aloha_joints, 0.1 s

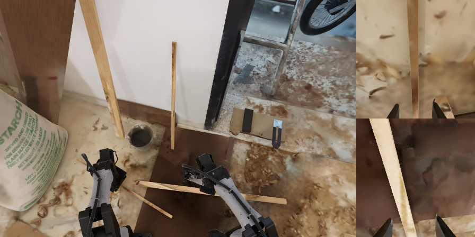R joints 26 82 56 -57 2 -48, 235 -121 102, 13 3 -99, 96 -27 12, 45. L joints 14 89 54 -56 1 -45, 243 289 66, 1 -1 -100, 86 -51 1, 34. Camera 0 -1 1186, 46 1 -89, 0 -100 -1
[0.246, 1.553, 0.947, -0.970, 0.018, -0.791, 0.37, 0.454, 1.425, 0.976, -0.994, 0.039, -0.845, 0.50]

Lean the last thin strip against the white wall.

[0.243, 1.559, 0.928, -0.947, 0.014, -0.800, 0.38, 0.445, 1.462, 0.903, -0.991, 0.017, -0.967, 0.50]
